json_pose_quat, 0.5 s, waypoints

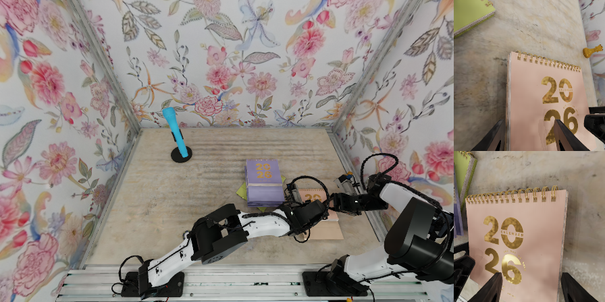R 256 -364 58, 27 43 -86, 0 -89 -45, 60. L 259 -252 53, 60 -46 -65, -3 -83 56, 49. Camera -61 60 798, 64 0 -77, 0 -100 0
{"right": {"position": [0.256, -0.364, 0.058], "rotation": [0.227, -0.964, 0.033, -0.133], "gripper": 0.060}, "left": {"position": [0.259, -0.252, 0.053], "rotation": [0.280, 0.905, 0.077, 0.310], "gripper": 0.049}}

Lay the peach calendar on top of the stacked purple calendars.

{"right": {"position": [0.253, -0.337, 0.078], "rotation": [0.281, -0.951, 0.036, -0.126]}, "left": {"position": [0.255, -0.262, 0.082], "rotation": [0.318, 0.896, 0.072, 0.302]}}
